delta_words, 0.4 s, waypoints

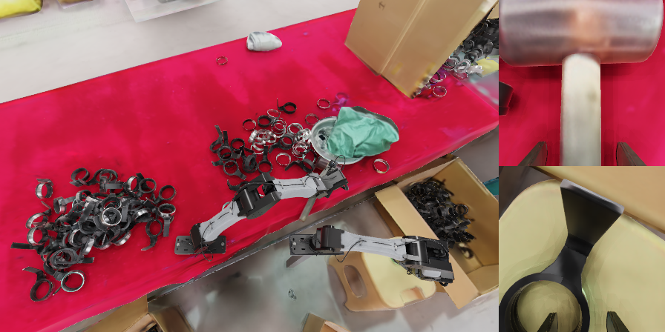R 763 1216 140, 29 89 34, 77 -1 -64, 38. L 317 948 434, 31 80 52, 85 1 -52, 53. Camera 978, 0 88 48, 100 0 0

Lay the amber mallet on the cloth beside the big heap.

R tipaway 0 open 1 L left 2 down 2 near 1 tipaway 0 open 1
